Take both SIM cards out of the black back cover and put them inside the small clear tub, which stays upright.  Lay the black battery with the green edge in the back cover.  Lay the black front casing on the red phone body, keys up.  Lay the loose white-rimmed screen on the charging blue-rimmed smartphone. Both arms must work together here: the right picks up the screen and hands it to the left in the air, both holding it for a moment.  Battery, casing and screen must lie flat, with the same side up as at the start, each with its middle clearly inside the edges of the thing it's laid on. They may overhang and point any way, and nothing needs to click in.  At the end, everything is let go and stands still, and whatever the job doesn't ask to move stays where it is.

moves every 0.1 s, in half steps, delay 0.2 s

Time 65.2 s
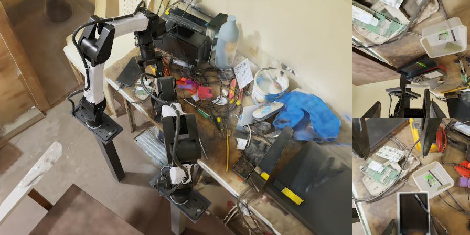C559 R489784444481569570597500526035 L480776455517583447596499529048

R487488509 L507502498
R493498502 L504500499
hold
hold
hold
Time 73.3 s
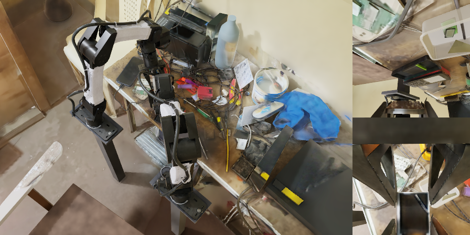C559 R486782446479567571596501528035 L483781449518583447595499530035

L499502498498500499506
hold
L499502496
L499502496
hold
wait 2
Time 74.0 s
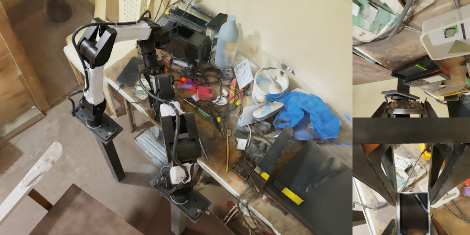C559 R486782445479567571596500528035 L483781449518583447595498530035

hold
R500496500499500502514
R500496500499500502512
R499496502499500502506
R498496501 L499500502
R500488492 L495500517
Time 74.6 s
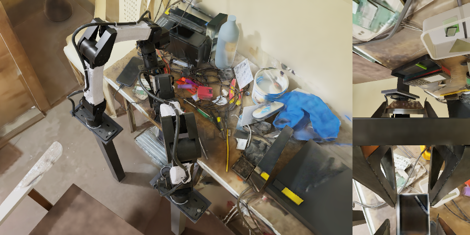C559 R486782445479567571596500529047 L483781448519582446595498530035

R503480482 L490500533
R523456459496508499500 L468502570504498501500
R542432439492518498500 L449504599
R580428430475544494500 L421512622507500504500
R608430435459568492500 L403518627509502505500
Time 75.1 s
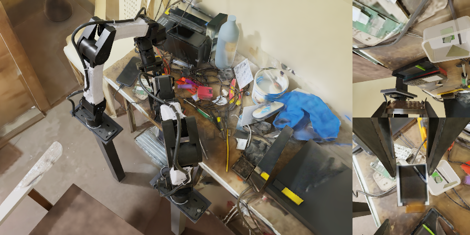C559 R488781437480574565596502527047 L479780456522582447593498535035

R618430455458580493500 L392518628509504505500
R614428468466580496500 L388518627509504505500
R589448483477564499500 L408536602507508504500
R562466494485548500500 L427556576507510504500
R537478503496528499500 L459572540503512505500
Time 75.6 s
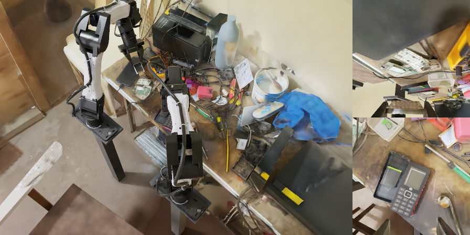C559 R508772419504594535599501484047 L459782482526584452590497543035

R522480509503516497500 L480580525503510505500
R514482510505508497500 L489568507498508506500
R512484510504504495500 L487556494494506506500
R512484510504504495500 L488538492494506506500
R512484510504504495500 L489526495494506506500
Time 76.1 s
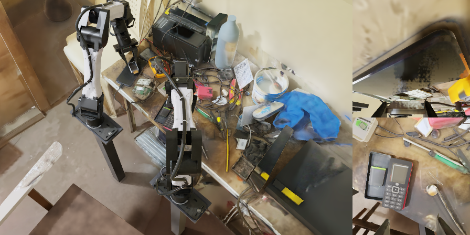C559 R510771418507595531596502473047 L455794487525585454591495540035

R510488509503502497500 L489522495494504506500
R507494504 L490522497494504506500
R504498501 L490520497494504506500
L490520497496504507500
L492514498496504505500
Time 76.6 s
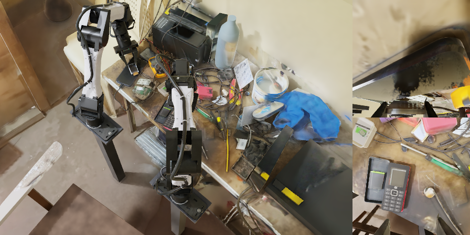C559 R512769420509594532596501472047 L455795487524585453592496540035

L496506501
L498504501
L498504501
L498504501
L498504501
L498504501
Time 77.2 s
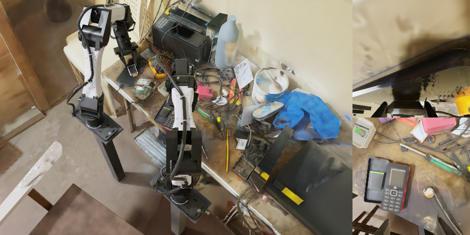C559 R512769420509594532596501472047 L454797486523585452592498539035

hold
hold
hold
hold
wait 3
L500498500502500501514
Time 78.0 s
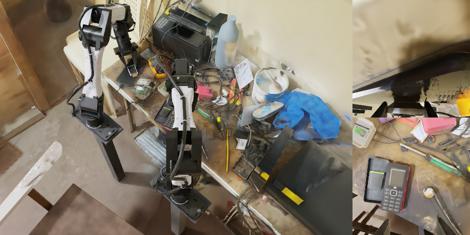C559 R512769420509594532596501472047 L454797486522584451592498538035

L498498499502500501511
L502494499501498498505
L507492496499496496500
L510480501504496493500
L511468505511496493500
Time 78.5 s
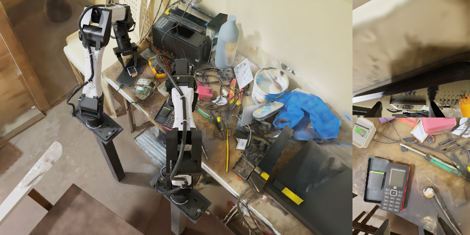C559 R512769420509594532596501472047 L452798487519586452593500537046

L510452509515496492500
L510436514522496490500
L506416506528498496500
L502402494530498505500
L494394486531496514500
L492392477531494520500
L492414479526494518500
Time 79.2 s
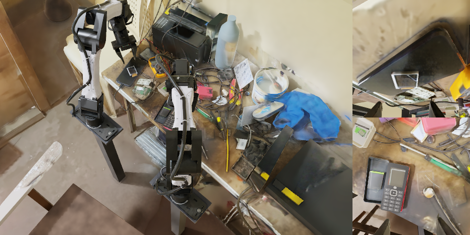C559 R512769420509594532596501472047 L452785489519592466593494536046

L493436483518494516500
L495464488512494510500
L500476494506494506500
L501476496508496502500
L504478495506496500500
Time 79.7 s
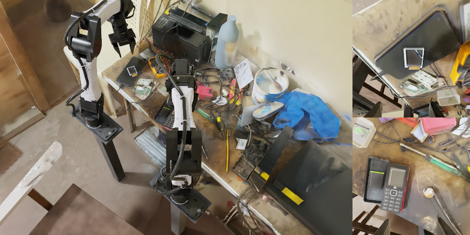C559 R512769420509594532596501472047 L451775487511596476593499537046

L506476495507498498500
L506476495507498498500
L506480495
L503488497
L502496499
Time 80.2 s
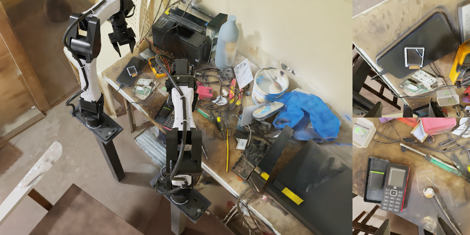C559 R512769420509594532596501472047 L451773486511597478593498538046

hold
hold
hold
hold
hold
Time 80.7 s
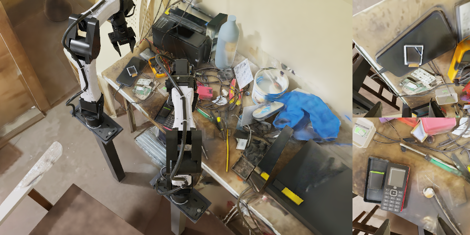C559 R512769420509594532596501472047 L451773486511597479592498538046

hold
hold
hold
hold
hold
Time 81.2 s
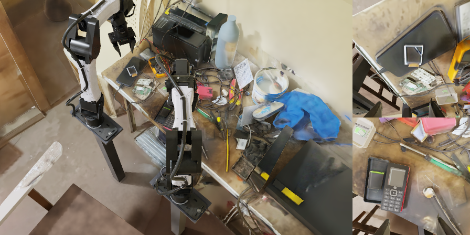C559 R512769420509594532596501472047 L451773486511597479592498538046

hold
hold
hold
hold
hold
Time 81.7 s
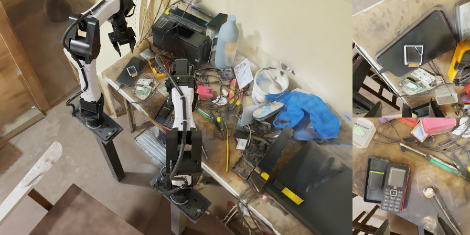C559 R512769420509594532596501472047 L451773486511597479592498538046

done
